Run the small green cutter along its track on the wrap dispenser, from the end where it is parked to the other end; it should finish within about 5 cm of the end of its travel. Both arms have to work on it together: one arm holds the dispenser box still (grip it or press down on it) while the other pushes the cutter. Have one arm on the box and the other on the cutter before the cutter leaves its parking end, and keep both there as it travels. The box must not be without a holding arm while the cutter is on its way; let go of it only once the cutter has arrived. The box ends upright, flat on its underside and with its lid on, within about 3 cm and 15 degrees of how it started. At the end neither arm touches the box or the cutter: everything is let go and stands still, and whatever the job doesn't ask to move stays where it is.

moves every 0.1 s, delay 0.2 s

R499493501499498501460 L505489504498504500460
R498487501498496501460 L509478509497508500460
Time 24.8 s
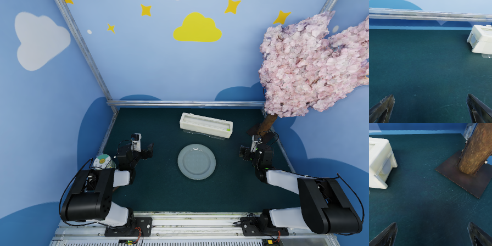C551 R603687356517552583598494483093 L446681359519537591598493482093

R497480503497494502473 L518470519496512499460
R497473507499494501493 L525467526496515500460
R496475507499494501500 L527480522494515500460
R494481505497493501500 L531493520491516500474
R493483505496493501500 L535502521489517500491
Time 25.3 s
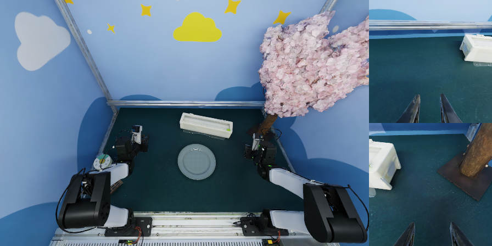C551 R602682357513555583599496487047 L451669367529538588596492472009

R493480506496493501500 L535503523489517500500
R490477509497492501500 L535501524491517500500
R488476510497491502500 L536499525492518500500
R488478510497491502500 L534501523492517500500
R484481512496491502500 L536502523492517500500
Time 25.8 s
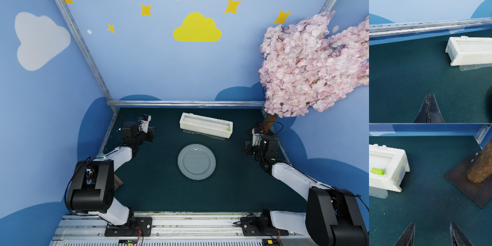C551 R599677359505560580600498495047 L462667379545545577589488456000

R481484513494490502500 L536503523492517499500
R482490512494491501500 L532504519493516499500
R478493514493489502500 L532505519492516500500
R474495515493488502500 L534506519492517500500
R478496513494490502500 L528504515493514500500
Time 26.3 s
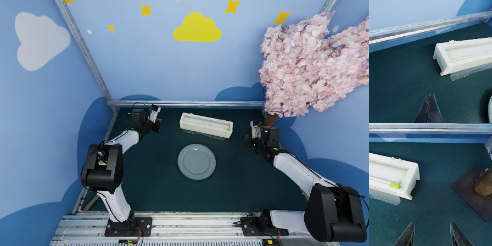C551 R595670365497563578600500504047 L473667391557550565580483442000

R475495515495489502500 L529507513493515499500
R473497516494488502500 L529509513492515499500
R469498522493486503500 L531508518492516499500
R467498523493486503500 L533509516492516499500
R475499513495489503500 L524509504493512500500
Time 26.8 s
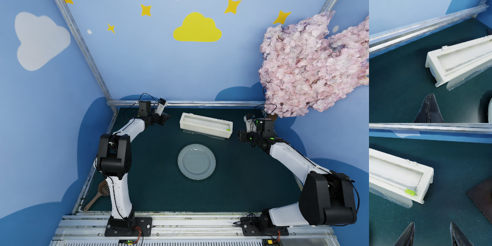C551 R587669372486568572599504515047 L483667402567552553570480432000

R477501510495490502500 L520509500493511500500
R478503509495490502500 L516509499493510500500
R477502513495490502500 L516506504495509499500
R481501509496492502500 L513508499495508499500
R484501506497492502500 L513509496494507499500
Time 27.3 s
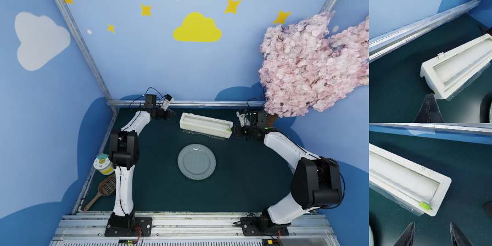C551 R579670379477572565597508525047 L489668408571555544563477426000

R486500505497493502500 L512506496495506499500
R485501507498493501500 L512504498497506499500
R485501507498493501500 L511505497497506499500
R485501506498493501500 L510505497497506499500
R486500506498494502500 L510506497497506499500
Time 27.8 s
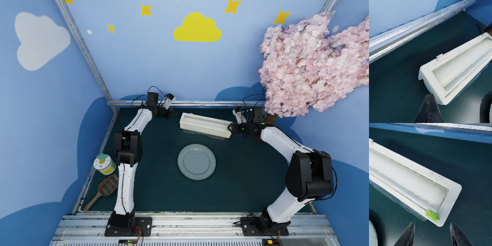C551 R576671381473574562595510529047 L492670410573556539560475424000

R486500506498494502500 L510505497497505499500
R488500504499495501500 L509505496497505499500
R490499502499495501500 L509504495497505499500
R491499500499496501500 L507504495498504499500
R492498501500496501500 L507504495498504498500
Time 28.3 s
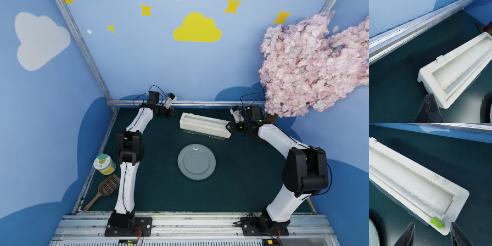C551 R574672383470575559594512532047 L493670411574557537559474423000

R493498501500497500500 L507504494498504498500
R493498502500497500500 L507504494498504499500
R493498502500497500500 L506505495498503499500
R493498502500497500500 L506504495498503499500
R494498502500497500500 L506504495498503499500
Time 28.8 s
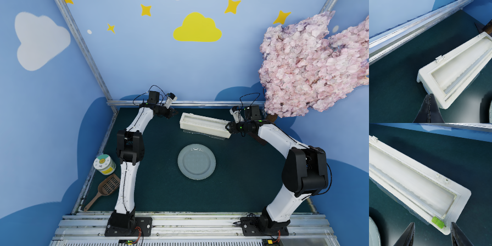C551 R574672383470575559594512533047 L493670410574556537558474423000

R494498502500497500500 L506504495498503499500
R495499501 L506504495498503499500
R495499500 L506504495498503499500
R495499500 L506504495498503499500
R495499500 L506504496499503499500
R495499501 L504503498
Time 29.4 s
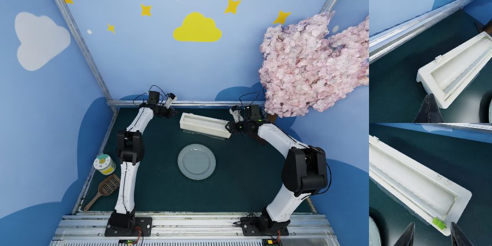C551 R573672383470575559594512533047 L493670410574557536557473423000

R495499501 L502501499
R496499501
R497500500
R497500500
R498500500
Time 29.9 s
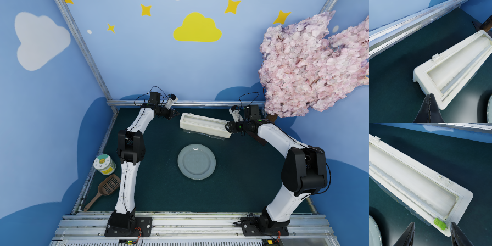C551 R572672383469575558593512534047 L495671409575556534556472422000

R498500501
hold
R498500501
hold
R498499500
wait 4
R504501501503501502500 L513502508501497499500
R508502502505502503500 L524503513502495499500
R510502503506503503500 L526503515502495499500
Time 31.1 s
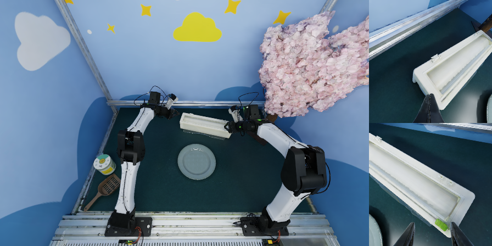C551 R572672383468575558593513535047 L495671409576556534556472422000

R509502502508504504500 L522504513503493499500
R511498504511506505500 L512503512504491499500
R509499504510506505500 L503508511503491499500
R508495505509505504500 L498507509503492500500
R508495504506504503500 L497498509505494500500
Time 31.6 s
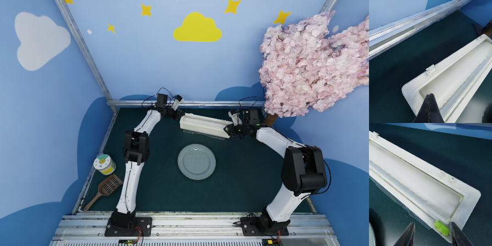C551 R572677383466571562593514535047 L504678411575555536558471423000

R508498502505504503500 L497497508505495500500
R508500502504504502500 L496500505503496500500
R507502501503504502500 L495503503501496501500
R508501500502504502500 L495503501500496501500
R508503499501503502500 L494506500499496501500
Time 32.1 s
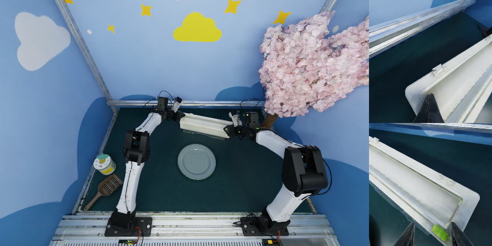C551 R572678384466568565593513535047 L504679414575552540559474423000

R508505499501503502500 L493508498498496502500
R507507499500503502500 L492511497497496502500
R508507499500503501500 L492511495496496502500
R507507498500503501500 L492511495496496503500
R508507498500504501500 L491511495495495503500
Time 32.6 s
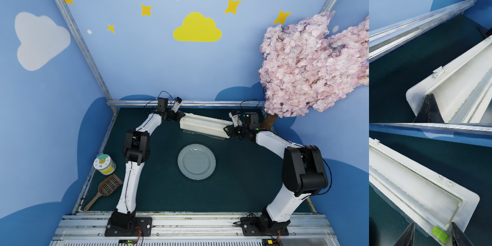C551 R572678385465566566593513535047 L505679414576550541558476422000

R508507498499504501500 L491511495495495503500
R508506498499503501500 L491511495494495503500
R508506498499503501500 L492511495494495503500
R508506498499503501500 L491511495494495503500
R508506498499503501500 L491511495494495503500
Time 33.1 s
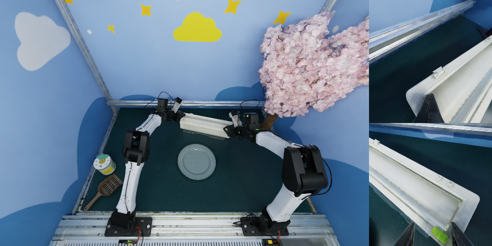C551 R572678385465566567593513535047 L505679414577549542558477422000

R508506498499503501500 L491511495493495503500
R508506498499503501500 L491511495493495503500
R506505498499503501500 L491511495493495503500
R504502500 L491511495493495503500
L491511495493495503500
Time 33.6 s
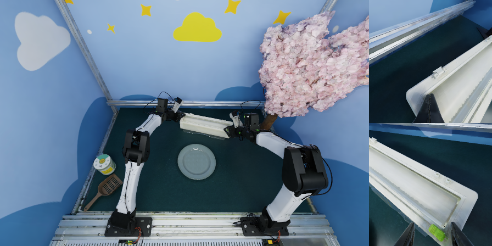C551 R574680384466567566593514533047 L505679414577549542558477421000

L491511495493495503500
L492511496494496503500
L493509497495497503500
L494509498496498503500
L495509498496498502500
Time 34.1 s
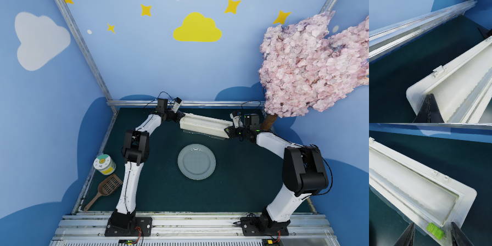C551 R574680384466567567593514533047 L504679414576550543559476423000

L495509498496498502500
L495509498496498502500
L495509498496498502500
L495509498496498502500
L495509498496498502500
L495509498497498502500
L496509499497498502500
L496509499497499502500
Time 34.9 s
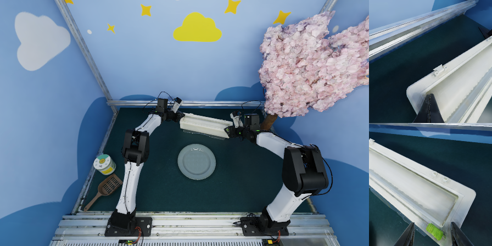C551 R574680384466566567593514533047 L504679413575551543560476424000

L497509499
L497508499
L497508499
L497508499
L497508499
L497508499
L497508499
L497508499
L497508499
L498508500
